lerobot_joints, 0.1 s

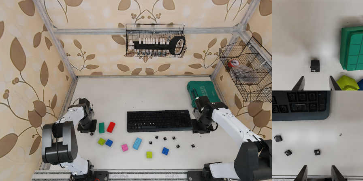R joints 6 80 57 -67 0 7, 220 -283 103, -1 1 -100, -1 -100 -1, 36. L joints 8 91 53 -52 0 5, 249 339 45, -2 0 -100, 5 -100 0, 37. Camera -123 52 905, 63 1 -78, 0 -100 -1
{"right_j1.pos": 6.0, "right_j2.pos": 79.7, "right_j3.pos": 56.8, "right_j4.pos": -67.2, "right_j5.pos": 0.1, "right_j6.pos": 6.6, "right_grip.pos": 38, "left_j1.pos": 7.8, "left_j2.pos": 91.4, "left_j3.pos": 52.9, "left_j4.pos": -52.4, "left_j5.pos": 0.0, "left_j6.pos": 4.9, "left_grip.pos": 39}

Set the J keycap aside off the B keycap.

{"right_j1.pos": 6.0, "right_j2.pos": 79.7, "right_j3.pos": 56.7, "right_j4.pos": -67.2, "right_j5.pos": 0.3, "right_j6.pos": 6.6, "right_grip.pos": 39, "left_j1.pos": 8.3, "left_j2.pos": 92.4, "left_j3.pos": 51.2, "left_j4.pos": -49.3, "left_j5.pos": 0.0, "left_j6.pos": 5.6, "left_grip.pos": 38}
